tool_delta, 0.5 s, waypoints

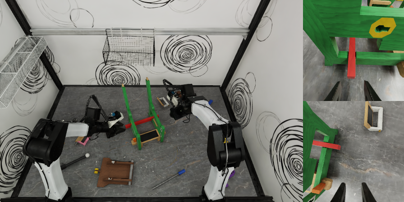R 129 781 557, -33 87 37, 84 9 54, 24. L -158 849 510, 79 53 30, 38 -4 -92, 37. Camera 897, 1 77 64, 100 -1 0

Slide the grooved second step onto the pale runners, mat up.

R500500500500500500501 L514499485500504505501
